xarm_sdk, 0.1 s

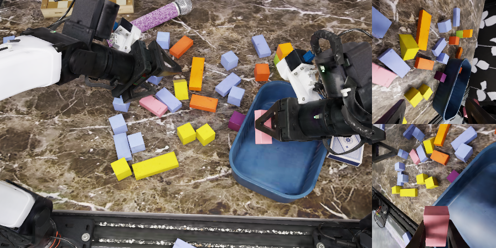R 184 -108 136, 31 60 -74, 30 -80 -52, 27. L 284 89 124, 27 -69 -67, 12 -67 74, 74. Camera -147 20 702, 50 3 -87, 5 -100 0
right.set_servo_cartesian([184.0, -108.3, 136.2, -145.0, -25.1, 3.8])
right.set_gripper_position(247)
left.set_servo_cartesian([283.8, 89.0, 123.7, 132.3, -5.5, 16.4])
left.set_gripper_position(677)

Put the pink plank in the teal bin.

right.set_servo_cartesian([151.2, -152.3, 117.3, -163.1, -8.4, -8.6])
right.set_gripper_position(133)
left.set_servo_cartesian([275.0, 126.4, 88.0, 159.8, -9.5, -5.0])
left.set_gripper_position(645)
